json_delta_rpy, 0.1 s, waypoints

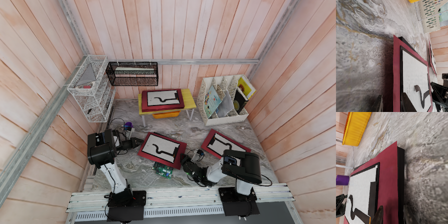R 225 -22 22, 83 31 -47, -22 -58 -78, 25. L 332 254 25, 37 -82 -43, -19 -53 83, 23. Camera -104 103 896, 62 -4 -78, -4 -100 2

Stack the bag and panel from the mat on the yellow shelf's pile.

{"right": {"position": {"x": 0.0, "y": -0.1, "z": -0.2}, "rotation": {"roll": -0.1, "pitch": 0.0, "yaw": 0.0}, "grip": 0.29}, "left": {"position": {"x": -2.9, "y": -6.1, "z": 0.0}, "rotation": {"roll": 0.1, "pitch": 0.8, "yaw": 0.2}}}
